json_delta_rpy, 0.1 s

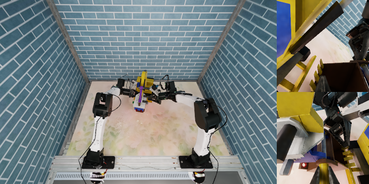R 410 -29 153, 14 90 -42, 98 -19 -9, 15. L 489 44 103, -4 -98 -21, -76 -11 64, 0. Camera -130 62 874, 64 -1 -77, 0 -100 1

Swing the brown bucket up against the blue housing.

{"right": {"grip": 0.00}, "left": {"position": {"x": -2.5, "y": 0.5, "z": -3.9}, "rotation": {"roll": 0.0, "pitch": 0.1, "yaw": -0.2}}}
